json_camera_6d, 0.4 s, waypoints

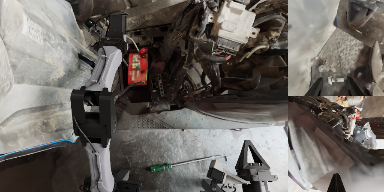R 276 130 539, 2 -93 37, 3 -37 -93, 0. L -179 -214 832, -52 -26 81, 64 -75 18, 40. Camera 785, -6 -17 -98
{"right": {"position": [0.276, 0.130, 0.539], "rotation": [-0.999, -0.026, -0.021, 0.029, -0.368, -0.929], "gripper": 0.000}, "left": {"position": [-0.179, -0.214, 0.832], "rotation": [-0.559, -0.613, -0.558, 0.643, -0.746, 0.176], "gripper": 0.040}}

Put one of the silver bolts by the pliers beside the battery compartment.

{"right": {"position": [0.276, 0.130, 0.539], "rotation": [-0.999, -0.026, -0.021, 0.029, -0.368, -0.929], "gripper": 0.000}, "left": {"position": [-0.180, -0.217, 0.835], "rotation": [-0.565, -0.611, -0.554, 0.642, -0.748, 0.169], "gripper": 0.041}}
